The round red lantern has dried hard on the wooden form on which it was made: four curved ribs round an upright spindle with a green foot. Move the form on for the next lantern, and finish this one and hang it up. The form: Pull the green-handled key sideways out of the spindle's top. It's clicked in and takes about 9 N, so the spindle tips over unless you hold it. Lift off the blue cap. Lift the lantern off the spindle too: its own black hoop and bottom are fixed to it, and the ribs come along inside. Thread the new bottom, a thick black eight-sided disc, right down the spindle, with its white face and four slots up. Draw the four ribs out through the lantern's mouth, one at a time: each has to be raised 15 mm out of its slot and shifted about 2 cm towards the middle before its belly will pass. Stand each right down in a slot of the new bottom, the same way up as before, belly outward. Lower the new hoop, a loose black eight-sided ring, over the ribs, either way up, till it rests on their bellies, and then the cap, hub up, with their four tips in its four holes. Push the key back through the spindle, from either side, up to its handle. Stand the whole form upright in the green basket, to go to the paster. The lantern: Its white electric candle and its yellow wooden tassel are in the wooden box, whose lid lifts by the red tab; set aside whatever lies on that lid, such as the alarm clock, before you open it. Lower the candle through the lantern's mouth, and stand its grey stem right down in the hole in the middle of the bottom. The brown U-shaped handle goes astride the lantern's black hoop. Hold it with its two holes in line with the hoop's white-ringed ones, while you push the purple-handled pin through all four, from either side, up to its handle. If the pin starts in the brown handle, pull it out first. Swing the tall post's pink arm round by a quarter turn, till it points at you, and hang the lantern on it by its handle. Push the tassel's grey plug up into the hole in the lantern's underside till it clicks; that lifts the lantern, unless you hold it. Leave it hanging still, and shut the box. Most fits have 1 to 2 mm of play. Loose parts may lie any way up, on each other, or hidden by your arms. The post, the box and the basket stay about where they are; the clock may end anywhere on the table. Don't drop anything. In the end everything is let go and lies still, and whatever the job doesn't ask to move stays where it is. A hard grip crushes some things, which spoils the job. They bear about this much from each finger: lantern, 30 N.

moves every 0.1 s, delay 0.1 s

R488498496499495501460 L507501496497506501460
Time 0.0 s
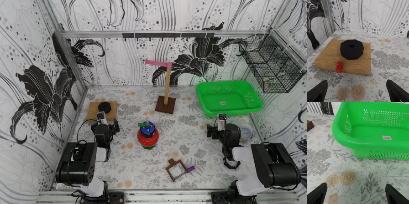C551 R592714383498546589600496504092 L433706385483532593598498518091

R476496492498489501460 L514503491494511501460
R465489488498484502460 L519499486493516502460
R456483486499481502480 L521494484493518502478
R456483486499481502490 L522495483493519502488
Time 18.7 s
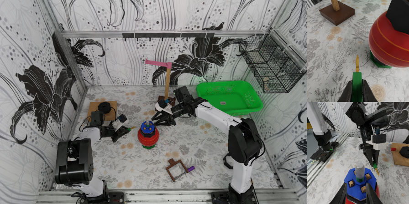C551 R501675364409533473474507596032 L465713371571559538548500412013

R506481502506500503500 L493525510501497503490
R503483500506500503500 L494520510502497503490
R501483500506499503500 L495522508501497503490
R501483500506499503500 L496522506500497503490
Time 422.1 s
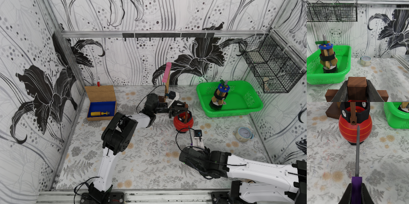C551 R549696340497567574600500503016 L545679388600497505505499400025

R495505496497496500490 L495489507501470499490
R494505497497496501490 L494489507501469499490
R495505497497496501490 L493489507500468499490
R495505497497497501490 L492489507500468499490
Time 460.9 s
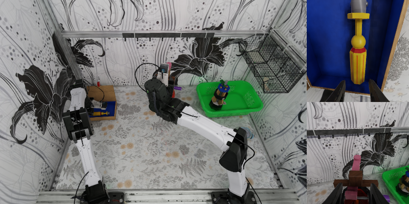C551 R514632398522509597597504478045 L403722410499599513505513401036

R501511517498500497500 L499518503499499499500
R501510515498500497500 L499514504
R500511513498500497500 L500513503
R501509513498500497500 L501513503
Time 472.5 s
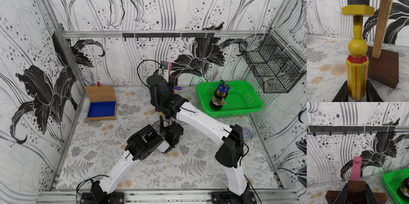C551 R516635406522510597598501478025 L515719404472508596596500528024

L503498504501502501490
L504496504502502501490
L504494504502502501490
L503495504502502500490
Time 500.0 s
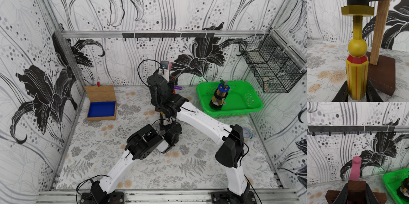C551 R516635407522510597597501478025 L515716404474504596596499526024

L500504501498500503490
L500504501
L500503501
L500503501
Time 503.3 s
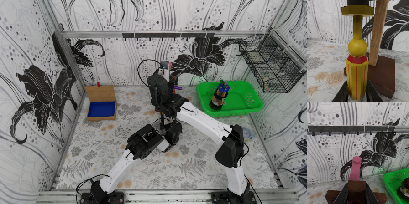C551 R516635407522510597597501478025 L516717406474504596596500526024

L497504498
hold
hold
hold
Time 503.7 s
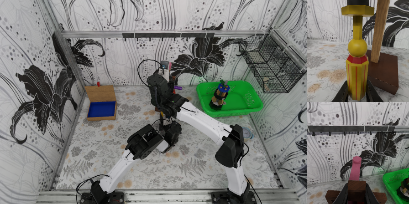C551 R516635407522510597597501478025 L515718405474504596596501526024

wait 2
L501499501
L501499502
L502498503
L502498504
L503497505
L504497505
L504497505
L504498504
L504498503
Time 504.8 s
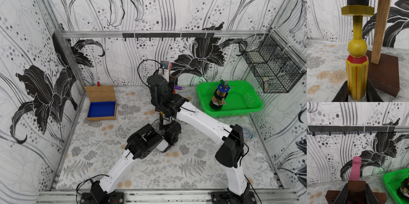C551 R516635407522510597597501478025 L515717406474504596596501526024

L504499503
L504498503
L503499502
L501502501
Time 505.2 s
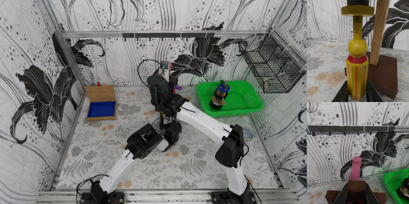C551 R516635407522510597597501478025 L516716407474504596596500526024

L500503500
L500503500
L500502500
hold
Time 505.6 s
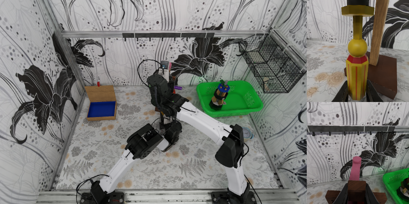C551 R516635407522510597597501478025 L516717407474504596596501526024

hold
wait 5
L500498500
L500496500502500500490
L500495500
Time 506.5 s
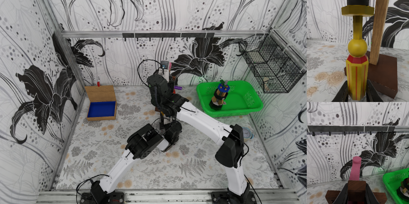C551 R516635407522510597597501478025 L516717407474505596596502526024

L500493500
L500493500503500499490
L500492500503499498490
L500491500503499498490
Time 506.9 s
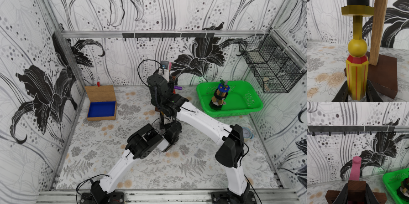C551 R516635407522510597597501478025 L516716407474504596596503526024

L499492500503499498490
L499493499503499498490
L499494499503499498490
L499494499
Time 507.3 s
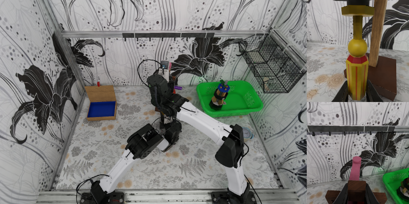C551 R516635407522510597597501478025 L516715407474503596597502526024

L499495499
L499495499
L499496499
L499497499
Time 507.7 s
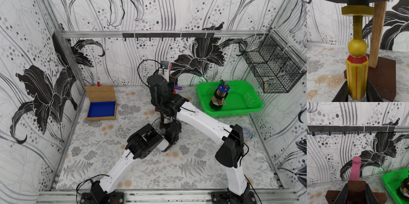C551 R516635407522510597597501478025 L516715407474502596596502526024

L499497499
L500497499
L500497499
L500497500
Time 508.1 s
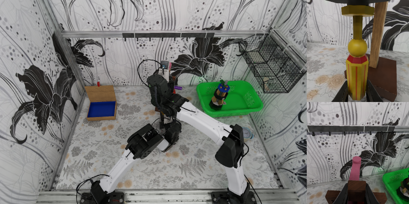C551 R516635407522510597597501478025 L516715407473502596596502527024

L500497500
L501497500
L501498500
hold
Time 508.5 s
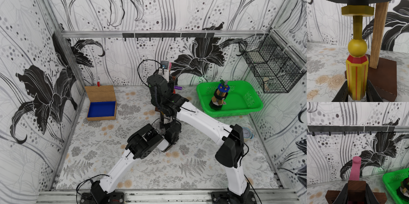C551 R516635407522510597597501478025 L515715407473501596596501527024

L501498500
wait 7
L500496501
L500494501502500499490
L501493502
L501491502504500499490
L501491503504500499490
L501490503504501499490
L502489504505501498490
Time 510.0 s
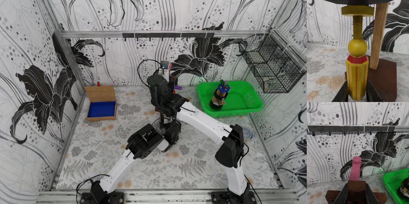C551 R516635407522510597597501478025 L515714407473500596596501527024

L502488505505501498490
L502488504505501498490
L502489504504501498490
L502489504504501497490
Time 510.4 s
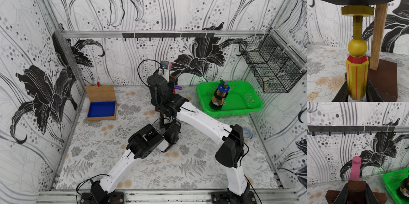C551 R516635407522510597597501478025 L515714407473498596596501527024

L501492503502501498490
L501493503
L501494503
L501494503
L501494502
L501495502
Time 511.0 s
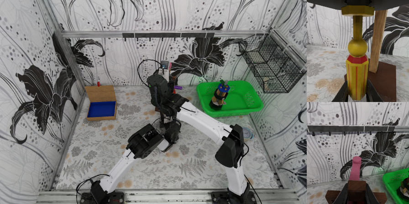C551 R516635407522510597597501478025 L516713408473497596596500527024

L501495501
L501496501
L500497500
L500498500
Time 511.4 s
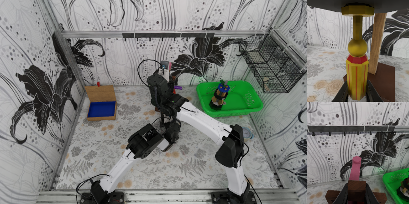C551 R516635407522510597597501478025 L516712408473497596596499527024

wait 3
L499500499
L499501499
L499503499
L498504498500500501490
L498506498
L497507498499500501490
L498507498
L498507498
L498507498
L498507498
L498507498
L498507498
L498507498
L498507498
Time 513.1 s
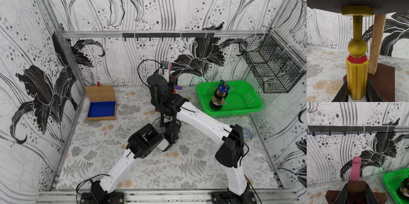C551 R516635407522510597597501478025 L516712408474496596596498526024

L498507498
L498506498
L499506498
L499505499
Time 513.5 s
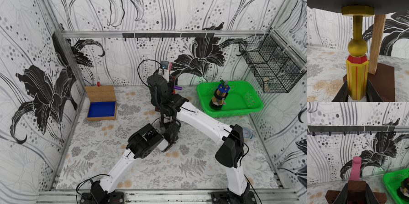C551 R516635407522510597597501478025 L516712408474496596597498526024

L499505499
L499505499
L499505499
L499504499
L499504499
L499503499
L500503500
L500503500
L500503500
L500503500
L500503500
L500503500
L500502500
L500502500
L500502500
L500502500
R501500500500501500522 L500502500499500501523
R501500500500501500522 L501502500499500501523
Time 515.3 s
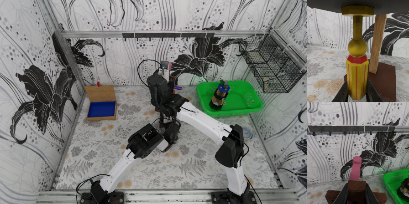C551 R516635407522510597598501478027 L515713408473496596596498527026

R500500500500501500518 L501502500499500501520
L502502500
R500498500 L502502501
L502502501
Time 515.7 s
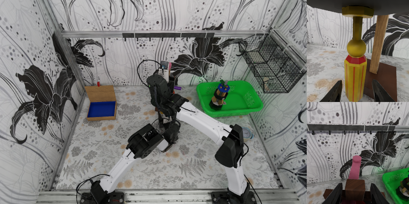C551 R516636407522511597597500478046 L515713408473497596596498527046

R501498500 L502501501
hold
hold
hold
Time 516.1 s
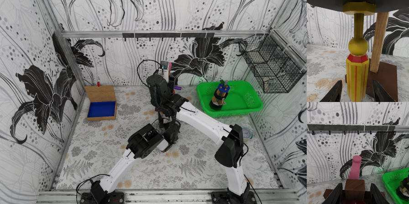C551 R516636407522511597597500478046 L515713408473497596596499527046

hold
hold
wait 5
R498498493 L502499492
R497497485 L504498484501499499500
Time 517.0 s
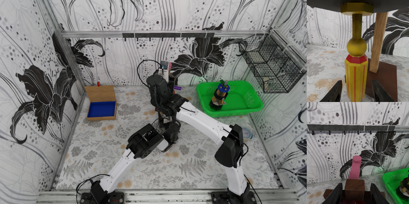C551 R516636407523511597597500477046 L515713408473497596596499527046

R495496478 L504498477
R494495473 L504497471
R496488466 L503495465500498499500
R499481460 L503490463500498498500
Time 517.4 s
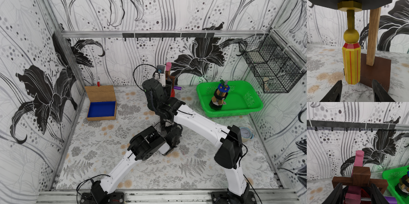C551 R512639401523512597597497478046 L519716400475498597597502525046

R503474461502500504500 L485481471497499496486
R507471465503500505500 L469471480496500494486
R511473474503501505500 L465468489496500493492
R513477483502501504500 L461471500496500492500
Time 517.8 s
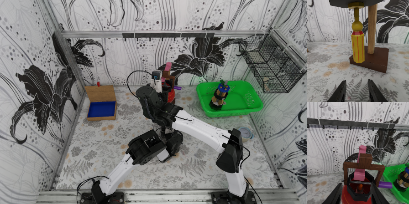C551 R509637393521512597598497479046 L516715391477503597597506522033

R512482489502501503500 L459480504493502495500
R510483491501500503500 L455485503491503497500
R509482491502500503500 L468486502494503497500
R509482492502500504500 L470484501494503496500
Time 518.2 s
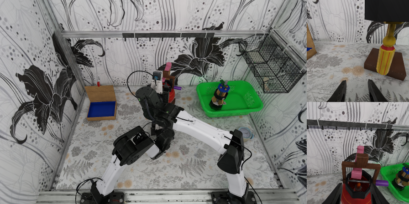C551 R510637391522512597597497478046 L503709393478511597598505522033

R509480492503500504500 L468486500493504496500
R508482492502500504500 L458485499492504497500
R506485494502500503500 L466484500495502496500
R503493497 L467485500494503497500
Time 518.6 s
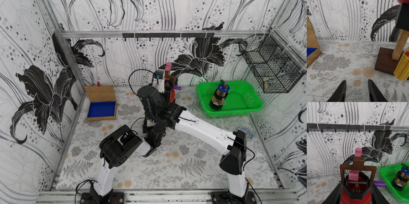C551 R511633390522511597597500477046 L492706393481518596598506519033

L467488499493504498500
R498503501 L460487498491505498500
R498503501 L467486499494503498500
R498503501 L470487501494503498500
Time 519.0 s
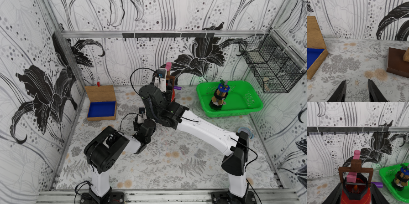C551 R512631389522510597597501477046 L481702395483526595599505516033

R498503501 L469490502493504499500
R498503501 L462489503491505499500
R498503501 L467488501494503499500
R498503501 L471487503494504499500
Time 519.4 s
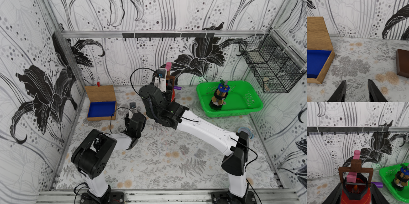C551 R512631389522510597597501477046 L467698398485534593599504515033

R498503501 L472488506493504499500
R498503501 L468484511493504499500
R498503501 L472478511497502498500
R498503501 L475474513498503498500
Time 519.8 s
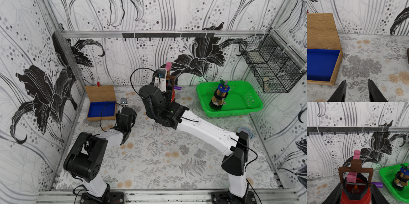C551 R512631389522510597597501477046 L457698401486542590599504513033

R498503501 L476476515497504498500
R498503501 L471473520497504498500
R498503501 L474476516498502499500
R499502501 L476481516497503499500
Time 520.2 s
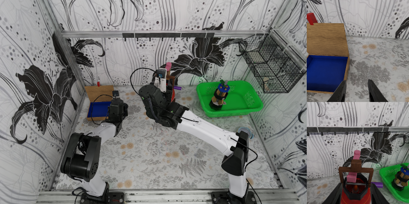C551 R512631389522510597597501477046 L447691407488545589599503512033

R498503501 L476488517494503499500
R498503501 L472487521493503499500
R499502501 L474488517495502500500
L475488515495503500500
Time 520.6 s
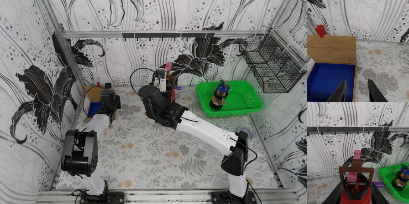C551 R512631389522511597597501477046 L440688414490549586599502511033

L476489516494504499500
L471486521494503499500
L474487516495502499500
L476489515494502500500
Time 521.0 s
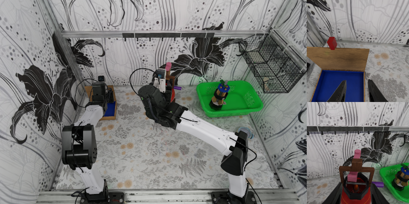C551 R512632389522511597597501477046 L431684421491554584600502509033

L478491514494503499500
L477490516494503499500
L477491511495502499500
L484493506495502500500
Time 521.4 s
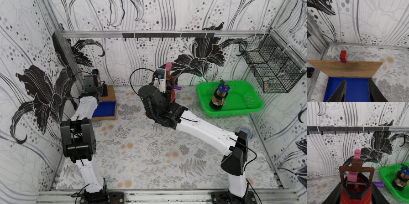C551 R512632389522511597597501477046 L423681427493558581600501507033

L489494504496502500500
L491494504
L491493505
L490493504
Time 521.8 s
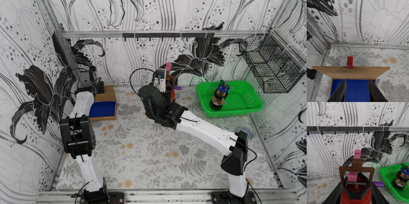C551 R512632389522511597597501477046 L420680430495562579600501505033

L490492504
L490491504
L490490505
L491491504501500500500
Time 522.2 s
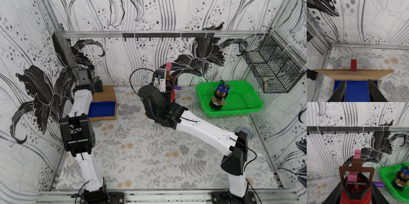C551 R512632389522511597597501477046 L417679432495563578600501505033

L493492502
L495493501
L496494500
L496493501
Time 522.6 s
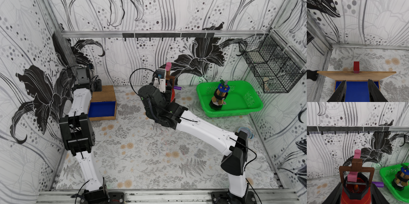C551 R512632389522511597597501477046 L417679432496563577600501505033

L496493500
L496492501
L496493501
L498493501
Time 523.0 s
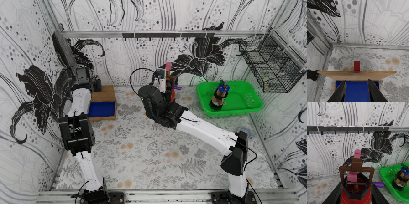C551 R512632389522511597597501477046 L416679432496563577600501505033

L499495501
L500496500
L500496500
L500496500
L500496500
L500496500
L500497500
L500497500
L500497500
